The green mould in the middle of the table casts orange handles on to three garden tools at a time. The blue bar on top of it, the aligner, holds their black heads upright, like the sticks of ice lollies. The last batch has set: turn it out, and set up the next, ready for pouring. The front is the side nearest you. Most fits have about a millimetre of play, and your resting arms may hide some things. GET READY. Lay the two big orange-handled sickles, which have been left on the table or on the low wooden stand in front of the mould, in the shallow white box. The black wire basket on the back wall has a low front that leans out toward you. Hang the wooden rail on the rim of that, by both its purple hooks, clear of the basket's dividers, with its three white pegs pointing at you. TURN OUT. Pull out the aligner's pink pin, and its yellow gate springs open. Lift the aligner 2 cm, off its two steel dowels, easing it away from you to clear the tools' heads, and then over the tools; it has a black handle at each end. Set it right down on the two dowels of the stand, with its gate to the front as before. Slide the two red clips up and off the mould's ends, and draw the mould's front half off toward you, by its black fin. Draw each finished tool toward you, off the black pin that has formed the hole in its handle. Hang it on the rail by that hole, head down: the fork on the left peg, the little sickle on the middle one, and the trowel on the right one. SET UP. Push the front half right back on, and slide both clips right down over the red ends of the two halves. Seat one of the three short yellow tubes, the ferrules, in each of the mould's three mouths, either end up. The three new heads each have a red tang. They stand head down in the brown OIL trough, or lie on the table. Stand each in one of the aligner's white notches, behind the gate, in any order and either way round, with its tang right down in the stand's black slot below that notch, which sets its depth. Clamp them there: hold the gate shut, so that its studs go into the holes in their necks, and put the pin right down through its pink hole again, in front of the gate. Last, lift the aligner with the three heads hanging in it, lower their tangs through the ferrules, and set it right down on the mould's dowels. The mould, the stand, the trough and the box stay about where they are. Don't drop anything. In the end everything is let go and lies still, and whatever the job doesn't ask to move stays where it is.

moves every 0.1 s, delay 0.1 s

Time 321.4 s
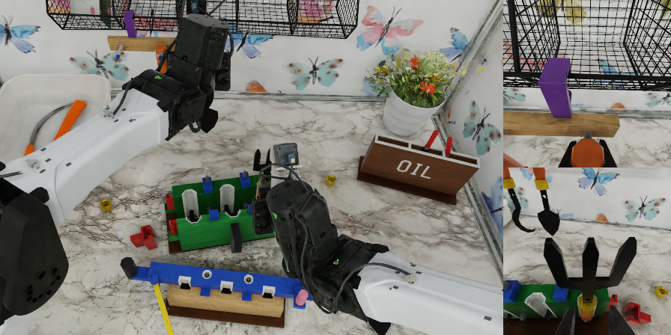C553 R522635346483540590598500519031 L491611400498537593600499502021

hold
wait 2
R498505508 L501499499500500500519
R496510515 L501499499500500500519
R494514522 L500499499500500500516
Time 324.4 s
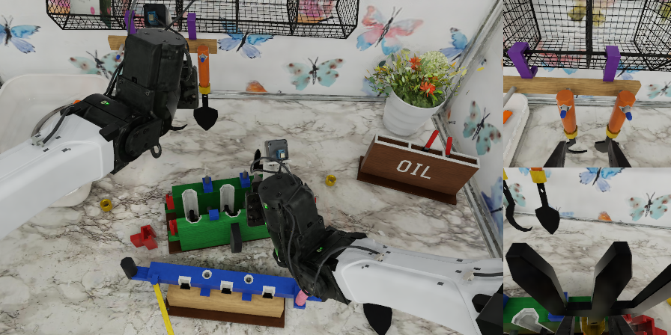C553 R520641353483540590598500519031 L479605383500536593600497501038

R499499502 L494501493
L494501493
L494501493
L494501493
L495500495
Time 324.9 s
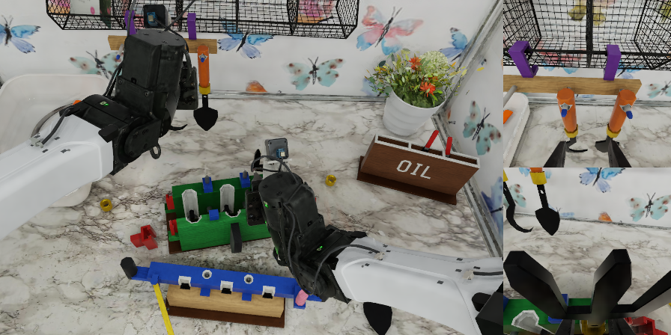C553 R520640353482540590598500519031 L479605382500536593600497501038

L496501497
L497504498
L498506499
L498506499
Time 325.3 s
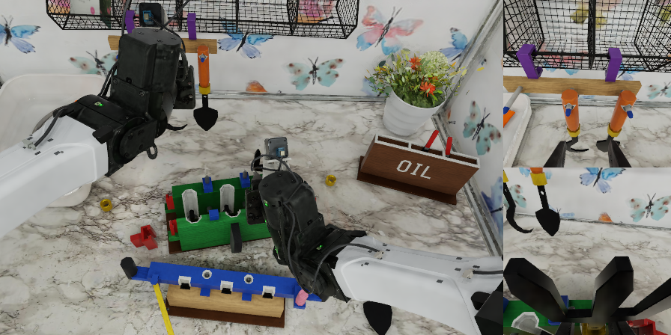C553 R519640353482540590598500519031 L478604381500535593600497502038

L499504499
L499504499
L499505499
L499505499
L499504499
L499504499
L499504499
L499504499
L499504499
R501500501 L499504499
R502499501 L499504499
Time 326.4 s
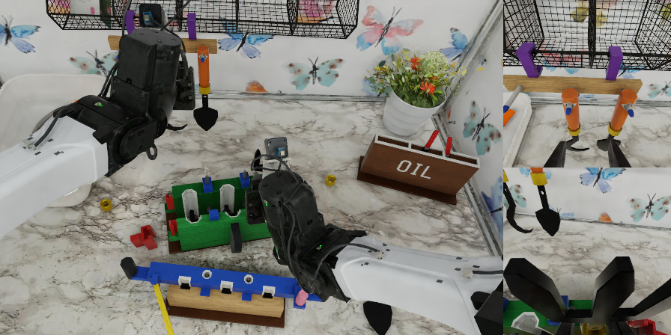C553 R519640353482540590598500519031 L478604381499536593600497502038

R502499501 L499503500
hold
hold
hold
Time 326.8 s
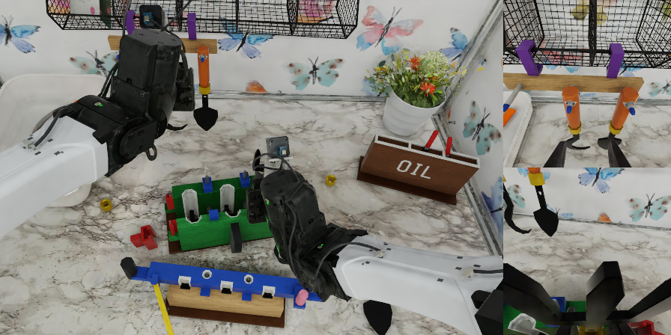C553 R520640354483540590598500519031 L478605381499537593600498502038

R500500500500500499468
R500499500500500499468
R500499500500500500488
R500499500500500500488
